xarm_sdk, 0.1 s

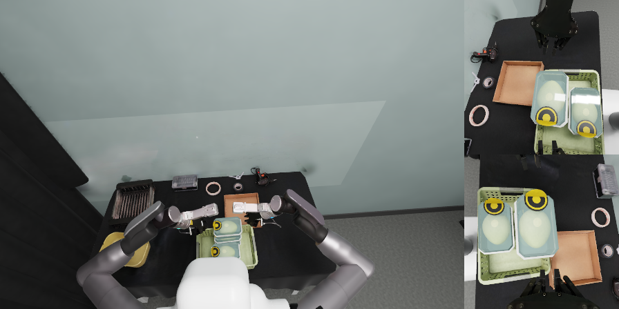R 410 -100 281, 23 52 -82, 97 -8 22, 12. L 400 87 282, 29 -50 -82, -96 -20 -22, 12. Camera -86 -53 1283, 67 0 -75, -4 -100 -3
right.set_servo_cartesian([409.7, -100.4, 280.9, 164.9, -31.8, 93.4])
right.set_gripper_position(146)
left.set_servo_cartesian([400.3, 86.5, 281.9, -164.9, -32.0, -86.5])
left.set_gripper_position(143)

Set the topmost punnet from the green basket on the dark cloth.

right.set_servo_cartesian([409.8, -100.4, 267.3, 164.9, -31.8, 93.2])
right.set_gripper_position(128)
left.set_servo_cartesian([400.2, 86.4, 267.8, -164.9, -32.1, -86.5])
left.set_gripper_position(132)
